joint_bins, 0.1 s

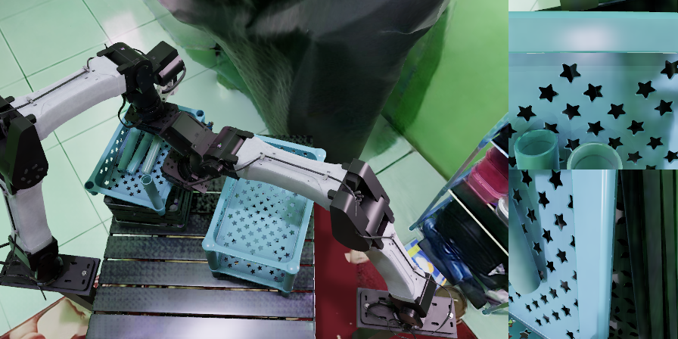R joints 68 128 115 -43 -7 80, 198 136 139, 10 57 -81, -15 -80 -58, 12. L joints -33 110 98 -74 1 -23, 318 187 134, 5 -5 -100, -19 -98 4, 21. Camera -216 -87 984, 48 5 -88, 11 -99 0

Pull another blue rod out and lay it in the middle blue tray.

128 128 128 128 128 128 0 128 128 128 128 128 127 45
